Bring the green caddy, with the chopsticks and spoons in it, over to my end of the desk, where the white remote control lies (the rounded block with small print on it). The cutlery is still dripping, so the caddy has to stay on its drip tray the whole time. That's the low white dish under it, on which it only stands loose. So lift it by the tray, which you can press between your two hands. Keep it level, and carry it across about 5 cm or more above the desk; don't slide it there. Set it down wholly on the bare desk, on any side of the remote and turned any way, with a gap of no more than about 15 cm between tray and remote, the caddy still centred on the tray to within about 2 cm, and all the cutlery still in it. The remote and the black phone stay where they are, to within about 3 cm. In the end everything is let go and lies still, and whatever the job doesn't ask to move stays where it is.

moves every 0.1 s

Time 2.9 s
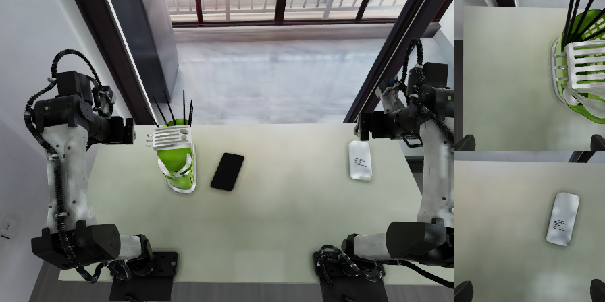C557 R596646357498589546600501503094 L420647358500589545600500499094

R498502504500499500460 L500501502500499499500
R496503508501499500460 L500503504500498498500
R490508518502498500460 L499507510501496494500
R484513528504496500460 L499510516502494491500
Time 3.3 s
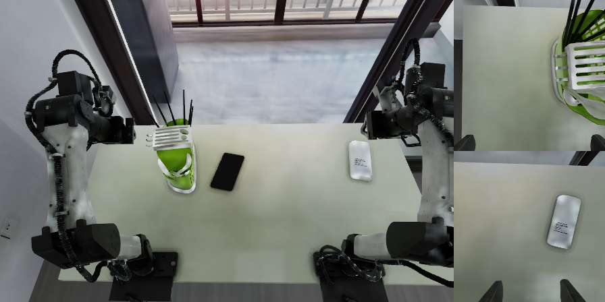C557 R595646358497589546600501504046 L420647358500589545600500500094

R478516535505496500460 L500513521503493487500
R476516539506497501473 L500513524504491485500
R476513539507498501491 L501511525505491484500
R474513538508498501500 L502510525506491484500
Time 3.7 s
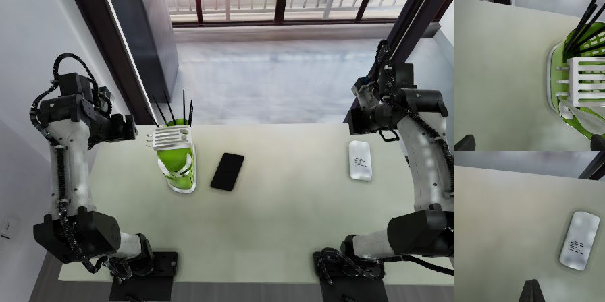C557 R586653369492587548599501513000 L419653364506589545599488509094

R472514536508498501500 L501510525506491483500
R470514536508498501500 L501511525506491483500
R480508528507500501500 L501506520505494487500
R479508526507500501500 L502506520505494487500
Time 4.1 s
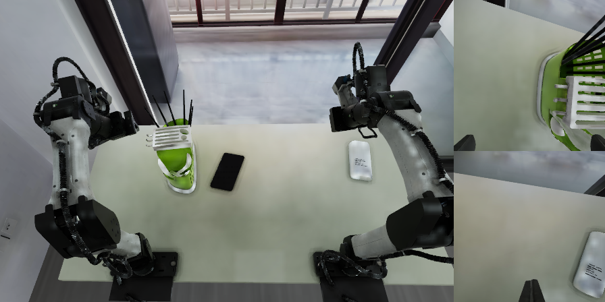C557 R577658377489585552598502518000 L418657369513587548596477516094

R475509525508500502500 L501507521505494486500
R466514527508498502500 L500511522505492484500
R475511522506499502500 L501509518504494487500
R475510521506500502500 L501508517504494486500
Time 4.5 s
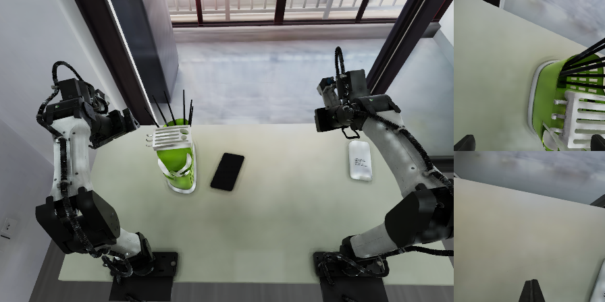C557 R569663382485583554597502523000 L417660373518585550592468522094

R472509521507500503500 L500506519505494485500
R463514521507498503500 L498510520505492484500
R472511517505499503500 L500508516504494487500
R472511516506500503500 L501508516504495486500
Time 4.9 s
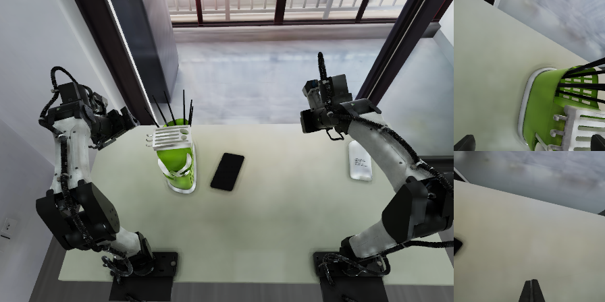C557 R559668386481580557596503527000 L417664377524582553586457528094

R470509515507500504500 L500506518505494485500
R461513515507498504500 L498510519505493484500
R470511513505499503500 L500508515503495487500
R470511512506500504500 L500507515504495486500
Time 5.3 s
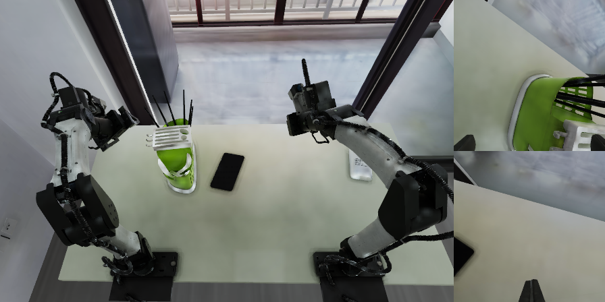C557 R549673388477577559595505532000 L416668381529578555578448533094

R468510510507500505500 L500507516505495485500
R460513508507499505500 L498511516504494483500
R469510508505500504500 L499508513503495486500
R470509508506500505500 L500507513504495486500
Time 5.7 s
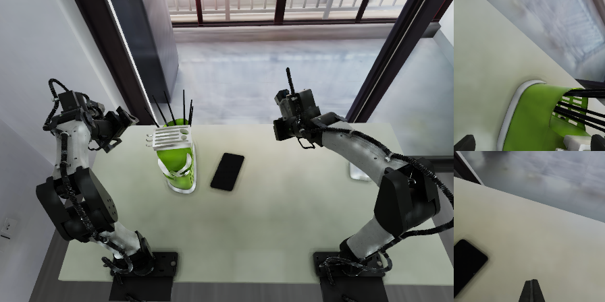C557 R538677388472575560593506536000 L415672384533574558570439538094

R468509506506500505500 L500507513505495485500
R460513503506499506500 L499510514505494483500
R468510503505499505500 L499507512504496486500
R469510502505500505500 L500507512504496486500
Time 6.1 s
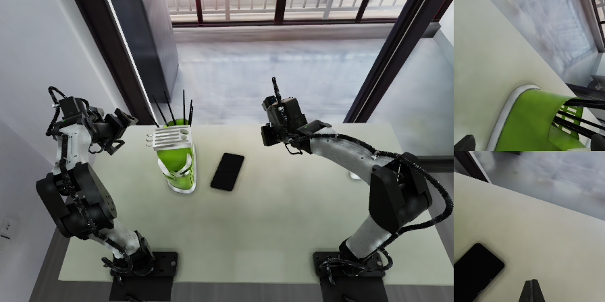C557 R528682387467572561591508540000 L414676386537570561561432541094

R468509501506500506500 L500506512505496485500
R460512498506499507500 L500510512504495483500
R469511498504499506500 L500508510503497486500
R470510498504500506500 L501508510504497486500
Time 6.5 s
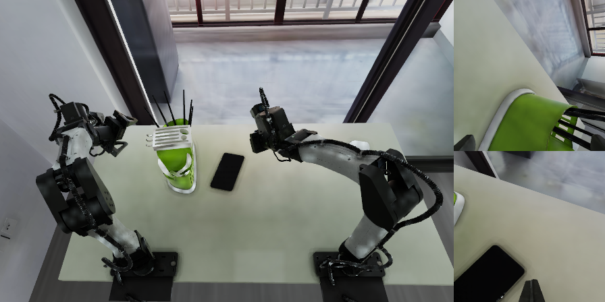C557 R518686385462569561589511544000 L413680388542565563550426544094

R469508497505500507500 L501507509504496485500
R461512492505499508500 L501511509504496483500
R469510493504499506500 L501508508503497486500
R471510493504499506500 L502508508504497485500
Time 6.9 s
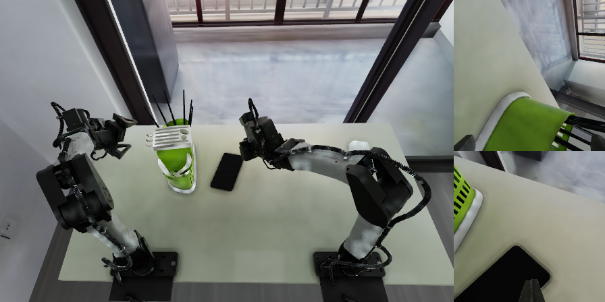C557 R508691381456566561587514548000 L413684390546560566538420546094

R470508493505500507500 L503507507504497484500
R463512488505499508500 L503511506504497482500
R471510490504499507500 L502508506503498486500
R472509490503500507500 L504508505504498486500
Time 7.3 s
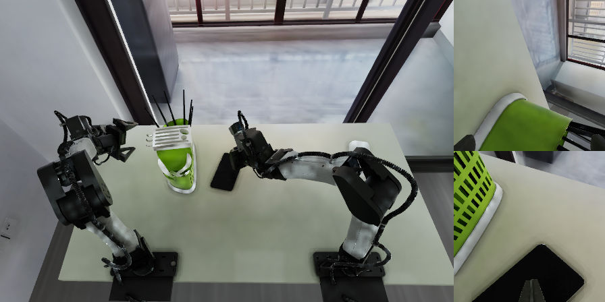C557 R499696376450563560584516552000 L414689391549554568526416548094

R472508491504500508500 L507507505505498485500
R466511486504500509500 L509512504504498483500
R472511487503499507500 L506508504503499485500
R473511487502500507500 L510508504503499485500
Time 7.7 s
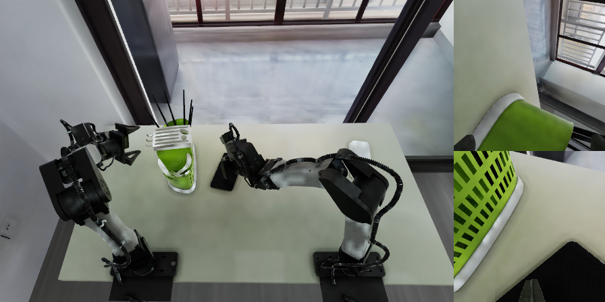C557 R490701370445560558581519556000 L416694392553548570513414549094

R474509490503501508500 L514507503504499485500
R473511488503500508500 L518511501504499485500
R476511487502500507500 L516509502503500487500
R481509491502501506500 L518503504505501490500
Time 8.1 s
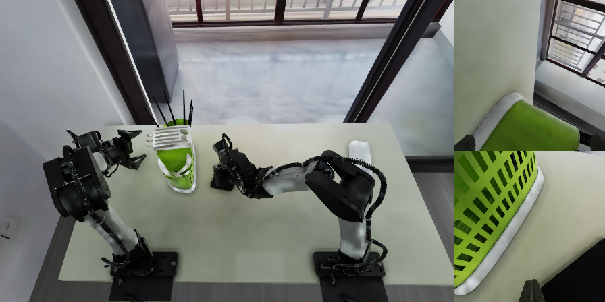C557 R483705366441558557578522558000 L418700390554543572502414551094

R484506496502502506500 L520498506506502492500
R485506498502502505500 L521499504505503493500
R486506498502502505500 L519500503504503493500
R487504498502502504500 L516499502504503494500
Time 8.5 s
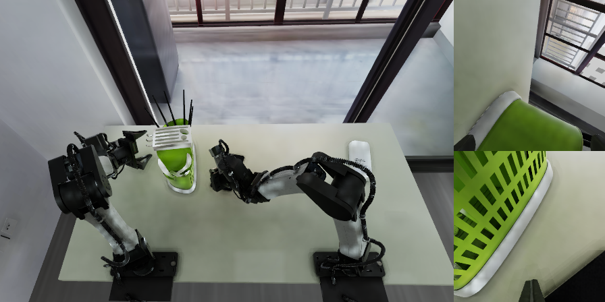C557 R480709364440556557577524559000 L422701391556539573497413549094

R488501499502502505500 L514499501503503495500
R488501501502502504500 L514499501503503496500
R488501502502502504500 L515499501503503496500
R488502502502502504500 L515501500503503496500
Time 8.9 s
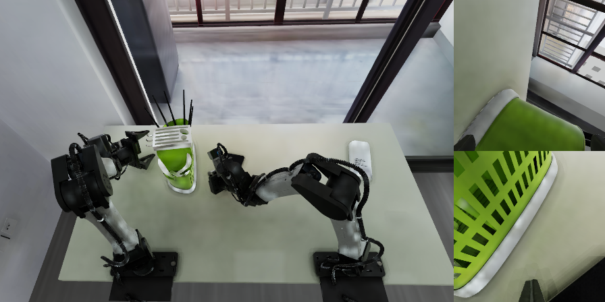C557 R478711363439556557577524559000 L425701392557536574495412547094

R488498503502502504500 L512501500502503497500
R488494504502502505500 L509499500502502497500
R489491505502502505500 L507498500502502498500
R490490506503502505500 L506499499502502498500
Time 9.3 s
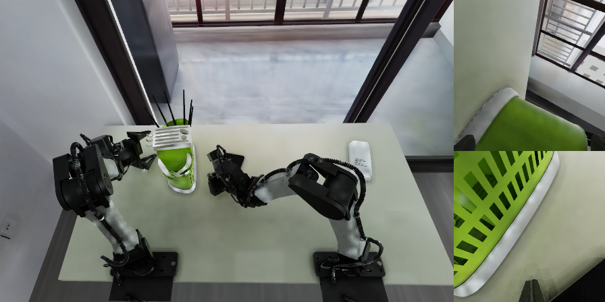C557 R478713362439556556577524559000 L426701392557535574493412547094

R490491505503502504500 L506499499501503498500
R490491505503502504500 L506499499501503499500
R491492504502502504500 L506500499501503499500
R494494503501501503500 L505499499
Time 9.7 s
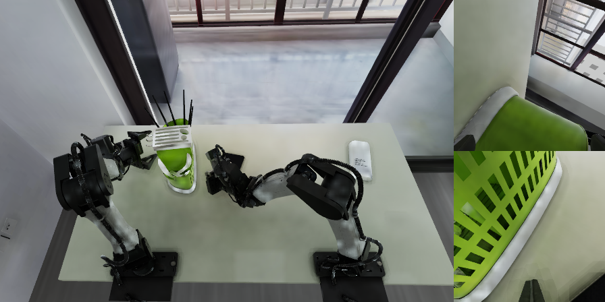C557 R476711363438553558577525558000 L427701392558534574494412546094

R498497502 L504500499
L502500499
hold
hold
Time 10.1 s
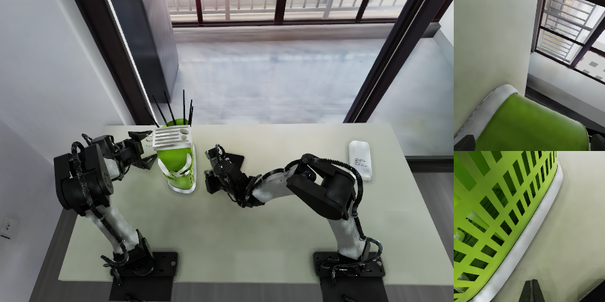C557 R475710364438552559577526558000 L428701392560533573494411546094

hold
hold
R492502502500499499500 L505503498499498500500
R484504504500497500500 L511506496499497499500
R479507503 L516508498499497500500
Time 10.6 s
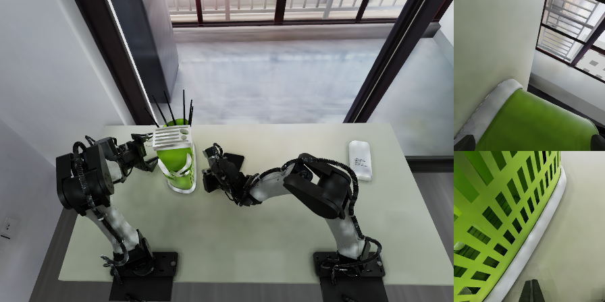C557 R472710366437551559577527558000 L432703389561533572493412547094

R480510498499497498500 L514505504500496501500
R482509491499498499500 L512500510502499501500
R482506486 L513498511502501500500
R487505484499503500500 L513497511501506499500
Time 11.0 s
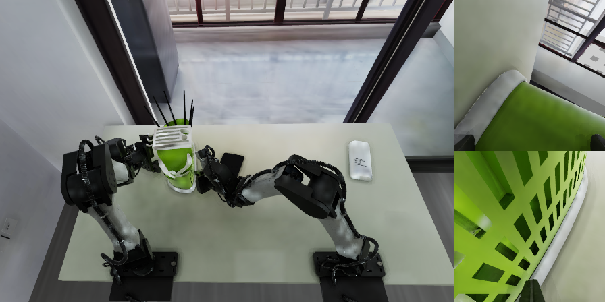C557 R466712364436550558576527560000 L438704390564532570493412546094

R491503486499506500500 L515495511500511498500
R492503486500511500500 L518495511499518498500
R491501486500514501500 L521496508499522498500
R491501486500517501500 L524497504498525498500
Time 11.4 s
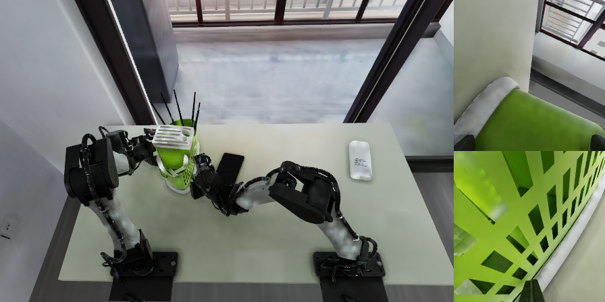C557 R462712360442548566581528551000 L441703395573531561499411545094

R494502488500518501500 L526499499497526497500
R496503491501520500500 L527501496496527497500
R499504494501521499500 L528501493495527496500
R500506496501522497500 L528502490494526496500
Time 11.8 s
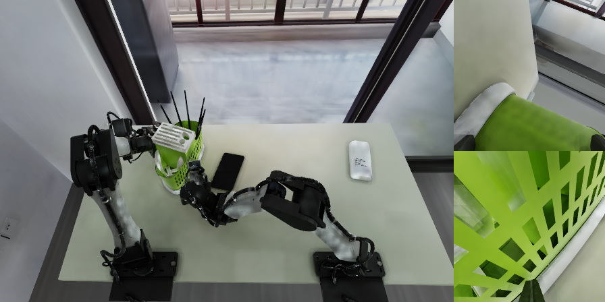C557 R457711357453545576588530537000 L447703399585531543511410543094

R502507496501522496500 L529501487493525496500
R503508497501522496500 L528500484493525496500
R506509498501520495500 L527499482492523496500
R510510499500516494500 L522498479491518496500
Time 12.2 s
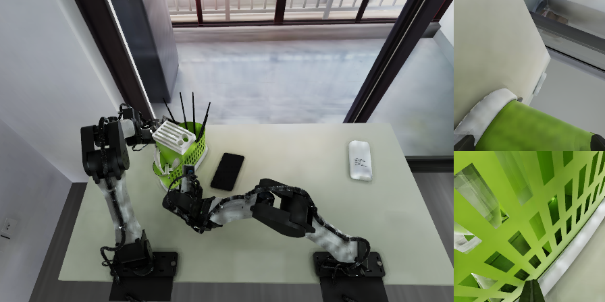C557 R453711356466543584592532521000 L453704401592532523522410537094

R512510500500514493500 L519498476490515497500
R512510500500513492500 L517499476489514497500
R511510501500512492500 L516499479489513497500
R511510500501510492500 L514499480489511498500
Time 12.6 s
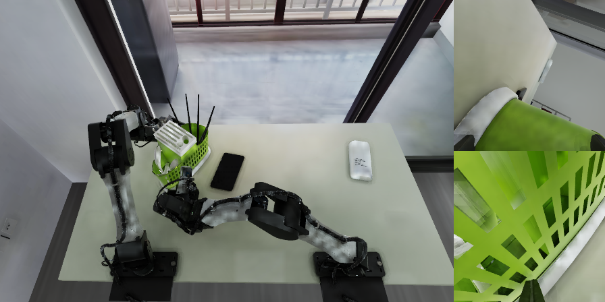C557 R452711356475543587594532511000 L456704400594531511526409533094

R512510500500508492500 L513499480489509498500
R513510500500506492500 L510499481489507499500
R513510501500504492500 L507499483489504499500
R514509501500503491500 L503500485490503500500
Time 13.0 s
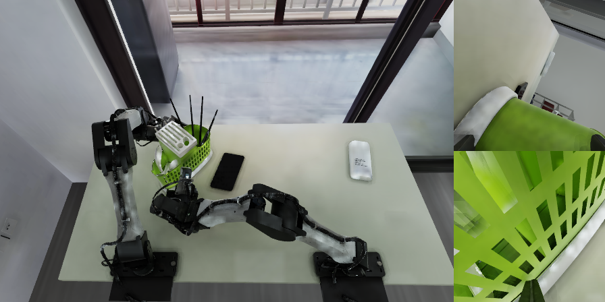C557 R452711355479543588595532507000 L458704398595531507527409532094

R515510502501503490500 L500502487491502501500
R515510502501503490500 L500501487491501501500
R514509501501503491500 L500502488490501501500
R513509501500502491500 L500502488490501501500
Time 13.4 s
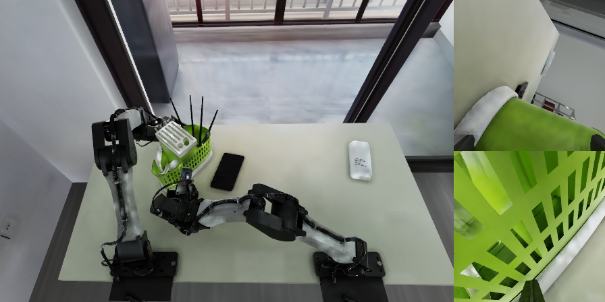C557 R453711356480543588595531507000 L458704398595531507527409531094

R513510501500502491500 L500502488490501501500
R512510501500502491500 L500502488490501501500
R512510501500502491500 L500502488490501501500
R511509501500502493500 L500501488490501501500
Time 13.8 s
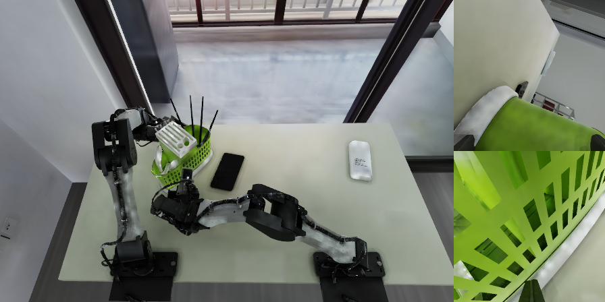C557 R454712356482543588596528506000 L458704398595531506527409531094

R508506501500501495500 L500501489491501500500
R505503501500501497500 L500501491492501500500
R503502500 L500501493494500500500
R502501500 L500500495495500500500
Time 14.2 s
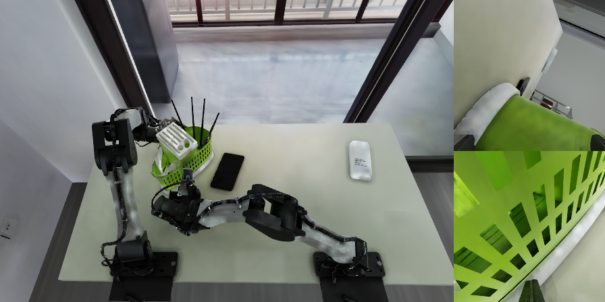C557 R456714355485544588597524505000 L458704396595532503529411536094

L500500497497500500500
L500500498
hold
hold
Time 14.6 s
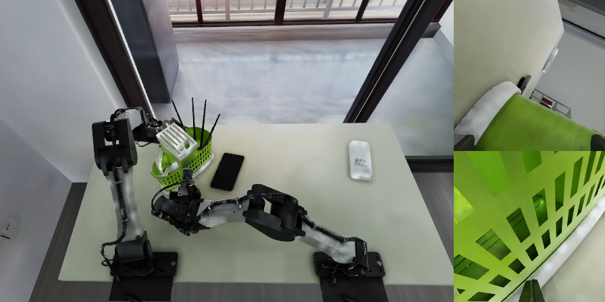C557 R456714355485544589597524505000 L458704395595532503529412538094

hold
R500500499 L495499503502500500460
R501499499 L490498506503500500460
R504498499 L484496509512503500460
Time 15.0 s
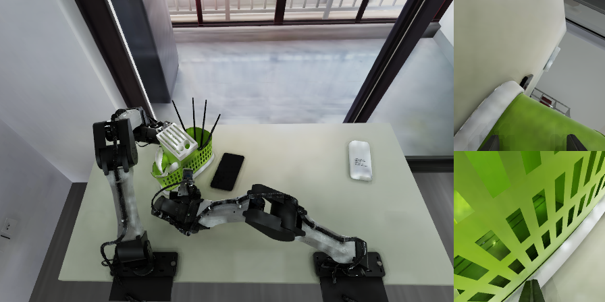C557 R456714355485544589597524505000 L458705395595533501530413539050

R507498499499501500500 L479494511520505501460
R510498498498502500500 L477494509527506502460
R511496498498503500500 L478495506529507502475
R512495499498503499500 L483496503530508503492
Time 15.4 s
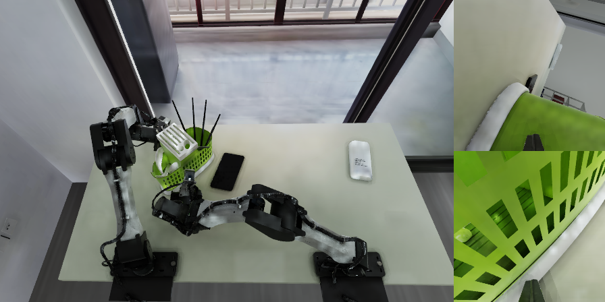C557 R457715355487545588597524502000 L452705397594533502532407521000

R513494500498504499500 L485497504531508503500
R513492500498504499500 L486498503532508503500
R512490500497505499500 L486498504532508503500
R511488501498505500500 L486499504532508503500
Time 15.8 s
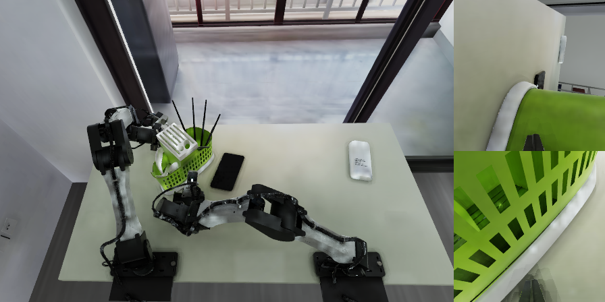C557 R460717355491548587598522498000 L449705396594534502534406494000

R509486502498505500500 L487500504532509504500
R509486503498505500500 L487500503532509504500
R508486504497505500500 L488499503533509504500
R508487505498505500500 L488500503533509504500
